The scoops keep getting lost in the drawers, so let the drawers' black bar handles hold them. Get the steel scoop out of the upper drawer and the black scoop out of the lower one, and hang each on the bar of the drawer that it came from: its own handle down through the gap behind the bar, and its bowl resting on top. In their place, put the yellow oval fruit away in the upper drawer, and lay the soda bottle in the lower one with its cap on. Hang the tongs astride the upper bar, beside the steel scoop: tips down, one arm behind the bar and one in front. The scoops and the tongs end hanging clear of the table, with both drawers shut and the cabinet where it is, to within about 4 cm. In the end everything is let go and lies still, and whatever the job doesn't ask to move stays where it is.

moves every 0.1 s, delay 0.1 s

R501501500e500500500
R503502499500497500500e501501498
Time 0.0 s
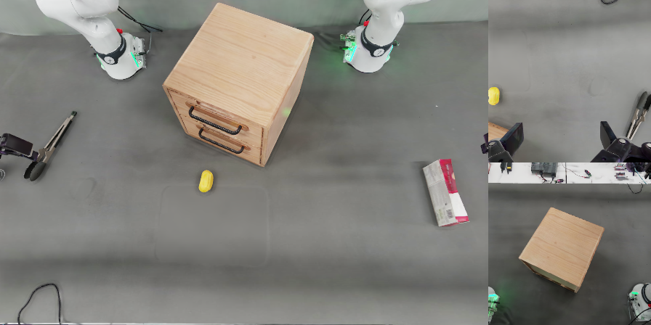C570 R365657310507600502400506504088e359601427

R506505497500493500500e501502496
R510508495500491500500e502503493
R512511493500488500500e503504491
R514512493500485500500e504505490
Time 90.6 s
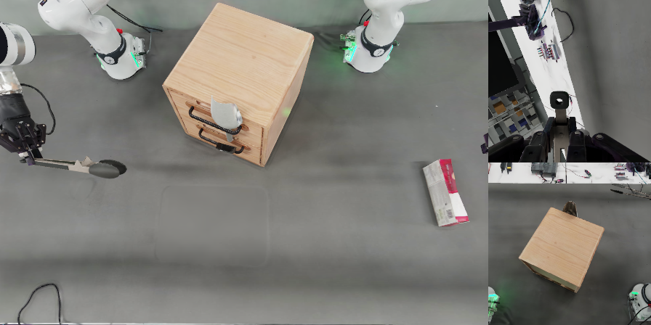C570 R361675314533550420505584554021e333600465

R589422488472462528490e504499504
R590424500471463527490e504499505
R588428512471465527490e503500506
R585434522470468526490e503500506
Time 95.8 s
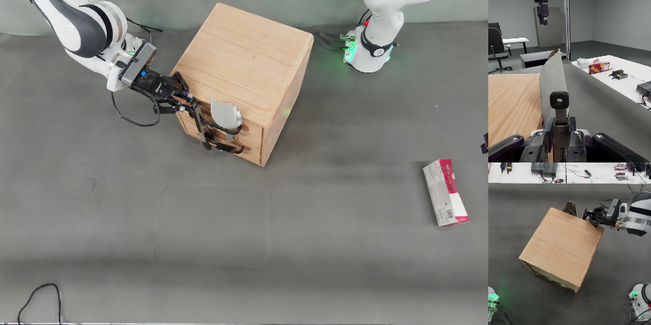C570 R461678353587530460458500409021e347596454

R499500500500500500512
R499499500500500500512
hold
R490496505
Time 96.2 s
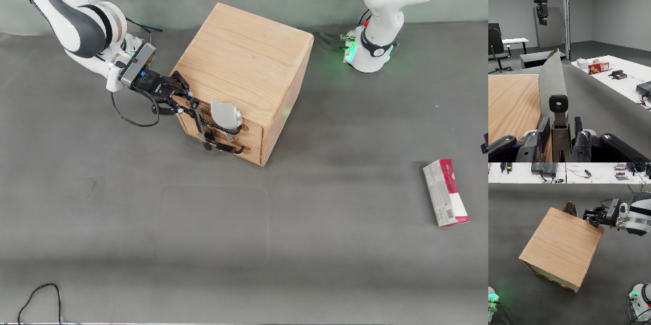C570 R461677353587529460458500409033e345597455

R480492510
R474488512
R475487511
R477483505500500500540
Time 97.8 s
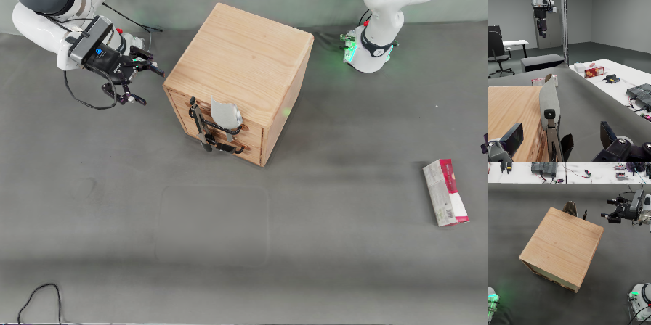C570 R441659355586530459457500410089e321605467

hold
hold
hold
hold
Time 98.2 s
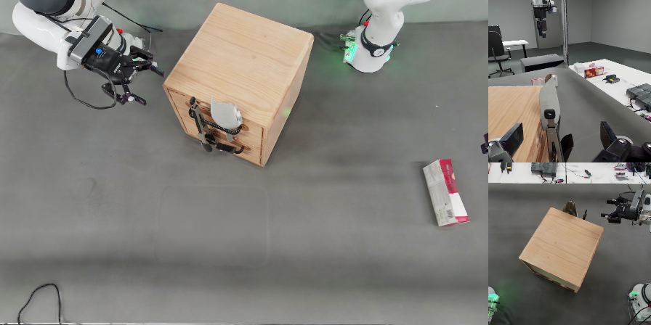C570 R441659355586530459457500410089e321605467

hold
hold
hold
hold
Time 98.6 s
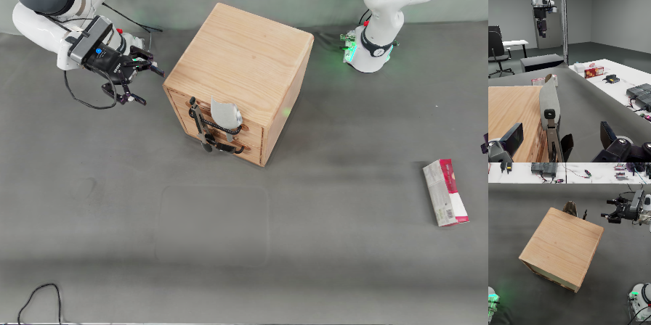C570 R441659355586530459457500410089e321605467

hold
hold
hold
hold
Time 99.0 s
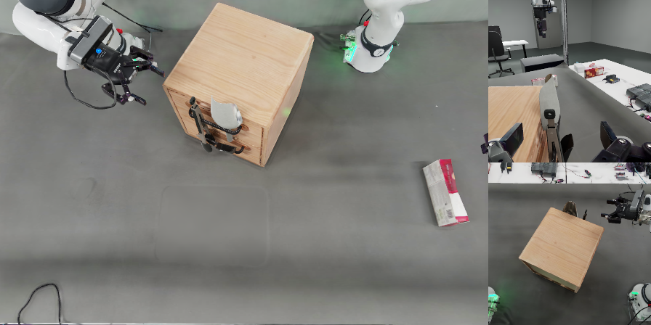C570 R441659355586530459457500410089e321605467

done
